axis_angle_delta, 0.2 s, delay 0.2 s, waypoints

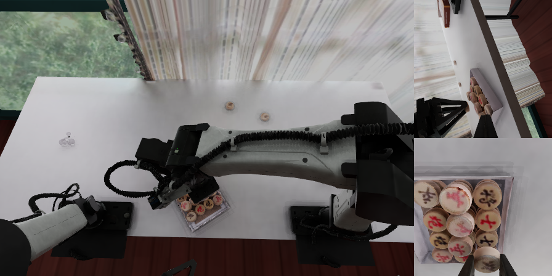R 78 35 56, 0 -1 -100, 84 54 0, 24. L -105 42 65, 67 -59 -46, -34 31 -89, 0. Camera -38 2 614, 41 2 -91, 2 -100 -1

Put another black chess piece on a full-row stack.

right position: 0.0 0.1 -0.8; rotation: 0.88 0.46 0.11 0.4; gripper: 1.8
left position: 0.0 0.0 0.0; rotation: 0.04 -0.37 0.93 0.6
